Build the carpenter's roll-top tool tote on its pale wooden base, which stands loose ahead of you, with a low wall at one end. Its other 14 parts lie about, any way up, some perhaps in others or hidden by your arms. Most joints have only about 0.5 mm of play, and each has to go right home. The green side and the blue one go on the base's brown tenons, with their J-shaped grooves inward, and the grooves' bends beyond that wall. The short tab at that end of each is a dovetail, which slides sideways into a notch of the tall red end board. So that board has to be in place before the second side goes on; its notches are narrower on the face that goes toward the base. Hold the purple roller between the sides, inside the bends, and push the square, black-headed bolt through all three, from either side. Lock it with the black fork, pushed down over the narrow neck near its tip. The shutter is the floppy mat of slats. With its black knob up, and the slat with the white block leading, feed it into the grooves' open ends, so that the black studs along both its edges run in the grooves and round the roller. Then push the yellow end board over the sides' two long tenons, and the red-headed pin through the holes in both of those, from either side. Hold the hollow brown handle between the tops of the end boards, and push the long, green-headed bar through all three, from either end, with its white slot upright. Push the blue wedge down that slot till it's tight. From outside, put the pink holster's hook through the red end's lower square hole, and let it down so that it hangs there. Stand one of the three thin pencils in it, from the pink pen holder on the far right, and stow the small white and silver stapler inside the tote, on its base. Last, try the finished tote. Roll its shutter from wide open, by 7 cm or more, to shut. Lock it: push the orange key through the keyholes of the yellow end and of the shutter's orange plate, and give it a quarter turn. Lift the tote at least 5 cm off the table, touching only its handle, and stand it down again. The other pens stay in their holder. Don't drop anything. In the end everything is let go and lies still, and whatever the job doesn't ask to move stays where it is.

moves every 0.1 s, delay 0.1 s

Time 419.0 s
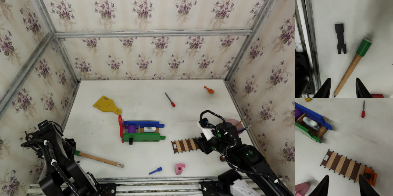C550 R565678344460569561584501554049 L411692323502600502485498599041

L491512496496498502500
L494512496496499501500
L495514495496498501500
L496515494496498500500
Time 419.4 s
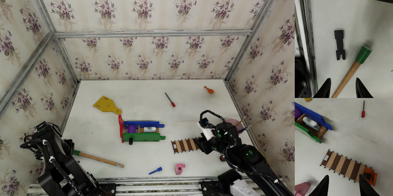C550 R565678344460569561584501554049 L410694324501600503483497598041

L496514494496498501500
L496514494496498500500
L497512495496498500500
L497509495496498500500
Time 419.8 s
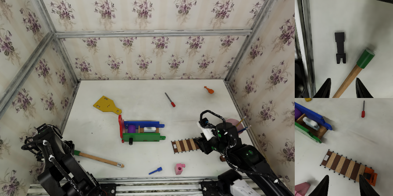C550 R565678344460569561584501554049 L409697323501600503481497598041

L498506495496499500500
L499505494495500500500
L500505493495500500500
L500505493495500500500
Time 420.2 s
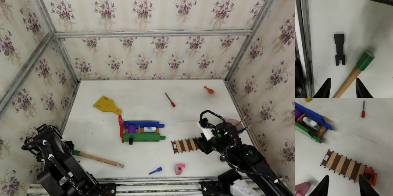C550 R565678344460569561584501554049 L408698323500600502480498598041

L500504494496500500500
L500503496
L501502497
L501501498
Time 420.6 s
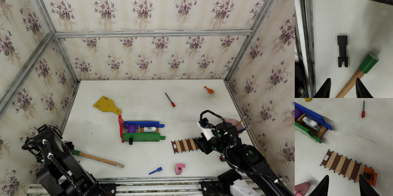C550 R565678344460569561584501554049 L408699322500600499480501598041

hold
hold
hold
R494504504501497501540 L501509501
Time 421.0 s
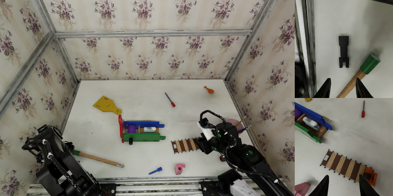C550 R565678344460569561584501554049 L408699322500600499480501598041

R487508508501494502540 L502518502
R477511515503487505527 L501524502
R468510520505481508506 L498524505502500502500
R463505523508477511500 L495521508503500503500
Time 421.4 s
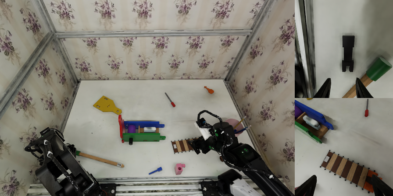C550 R562682346457569558582503557092 L410705320502600497479504598041

R460498524511474513500 L494519509503501503500
R459493523514472514500 L494516508503501503500
R460490522515471515500 L495514507503501503500
R462491519515471515500 L496508507503501502500
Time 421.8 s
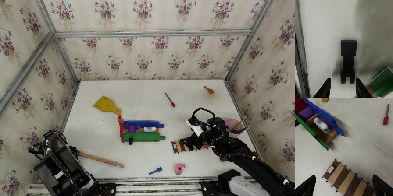C550 R551689354438563547566510574094 L410711321501600498479503598041

R463489518515471515500 L496504506
R464490516515471515500 L496501506
R466490515515471516500 L498500505
R468488517517472517500 L498500504
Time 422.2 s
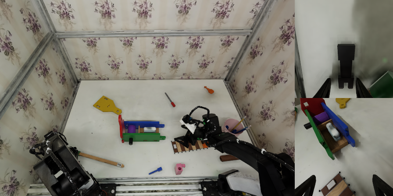C550 R543693358422553533546514588094 L409712321500600499479501598041

R469487518518472517500 L499500503
R471491516517472517500 L499500503
R474496514516472516500 L499500503
R480502509515474515500 L500500502500501500470
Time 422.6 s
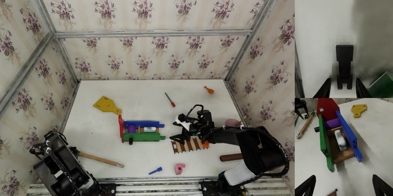C550 R535696364410539517523511597094 L408713322500600499479501598041

R485507505513477514500 L500500502500501500470
R490512501511482512500 L500499502501500500484
R493514499509486509500 L500499501501500500489
R496508498507490507500 L500499501501500500489
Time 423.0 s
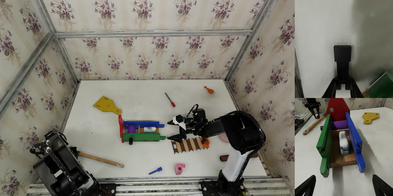C550 R531703365405530505507506600094 L409713322500600499479501598023

R497500500506493506500 L500493501500500500489
R498495501505495505500 L500488501
R498495501503496504500 L500485501
R499497500501496503500 L500484500
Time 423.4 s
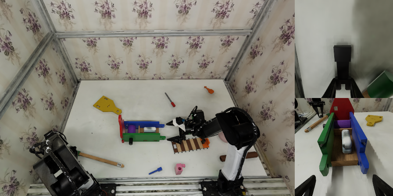C550 R531703365404528503503501600094 L408712322500600499479501598023

R499498500501496503500 L502485498
R499499499500496503500 L503486497
R500500498499497502500 L503486497
R500501497 L502486498
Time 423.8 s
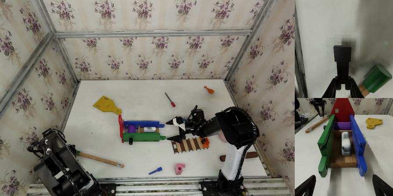C550 R531703366403525501501499600094 L408708323500600499479501598023

R500501498 L502489498
L502492498
L502494498
L502495499
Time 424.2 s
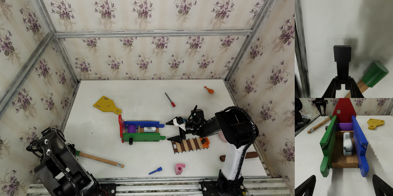C550 R531703365403525500500500600094 L408706322500600499479501598023

L501495499
L500495500
L500497500
hold
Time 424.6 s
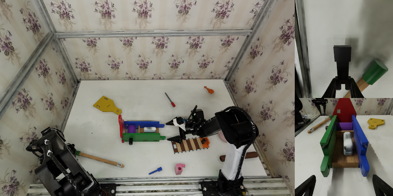C550 R531703365403525499500500600094 L408705322500600499480501598023

hold
hold
R496501501 L501490502501501501490
R492501501 L503479504502502502490
R490502501 L508468511504505504490
